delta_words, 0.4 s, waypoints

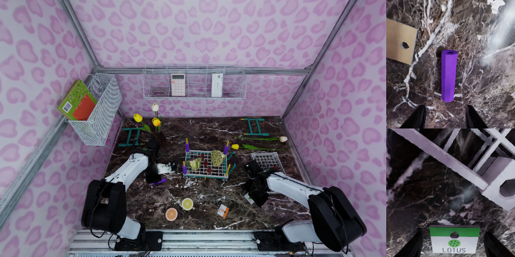R 283 873 268, -1 100 1, 59 1 -80, 67. L -203 820 348, -2 100 5, 26 5 -96, 43. Camera 886, -1 77 63, 100 1 0

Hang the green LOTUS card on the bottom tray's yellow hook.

R open 1 L right 1 down 8 tipnear 2 cw 1 tipright 1 open 1
